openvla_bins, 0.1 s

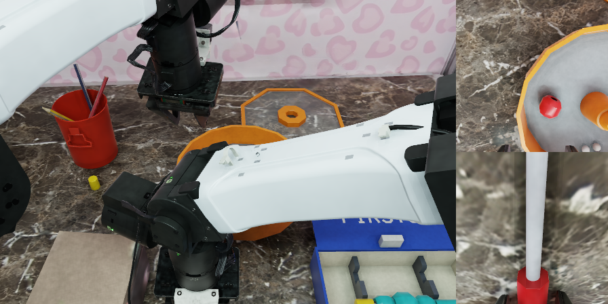R -38 201 546, 0 65 76, -100 -2 1, 33. L -57 -52 579, 5 52 85, 98 14 -14, 36. Camera 543, 0 -71 -70

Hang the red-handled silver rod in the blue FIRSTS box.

128 128 128 128 128 128 8 128 128 128 128 128 128 98
